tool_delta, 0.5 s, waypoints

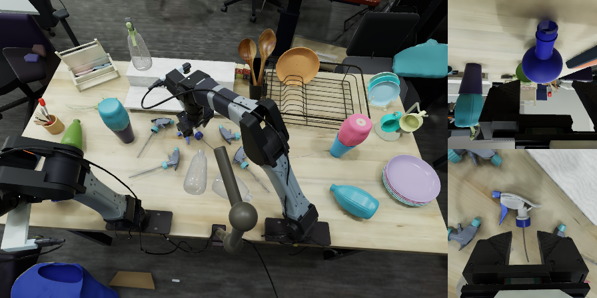R -89 774 525, -4 98 18, 77 -9 64, 45. L -555 758 312, -6 75 66, -100 0 -10, 93. Camera 849, 1 87 49, 100 -1 0

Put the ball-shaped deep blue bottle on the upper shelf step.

R498500512500501500499 L502522516488502494500
